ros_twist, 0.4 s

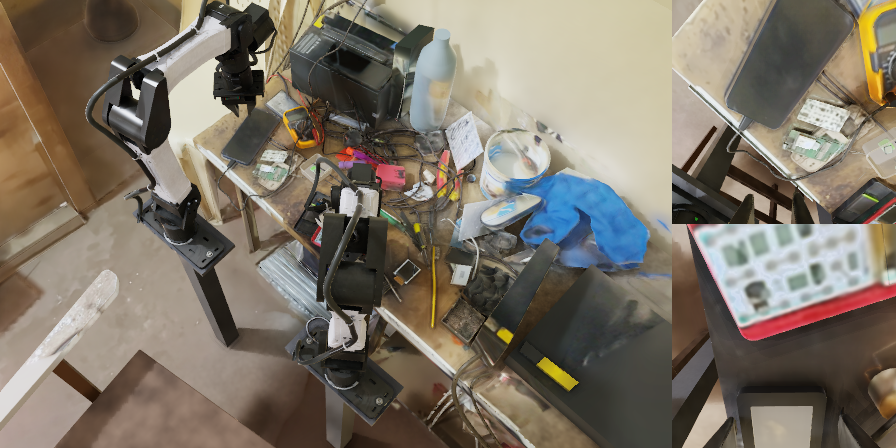R 193 -92 20, 2 1 -100, 100 -7 1, 55. L 249 272 152, 0 0 -100, 71 -70 0, 18. Camera -286 -451 1211, 38 32 -87, 66 -75 1

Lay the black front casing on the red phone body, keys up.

right_twist: {linear: {x: 0.001, y: 0.000, z: 0.002}, angular: {x: -0.01, y: 0.01, z: 0.00}}
right_gripper: {position: 0.056}
left_twist: {linear: {x: 0.000, y: 0.000, z: 0.000}, angular: {x: 0.00, y: 0.00, z: 0.00}}
left_gripper: {position: 0.017}
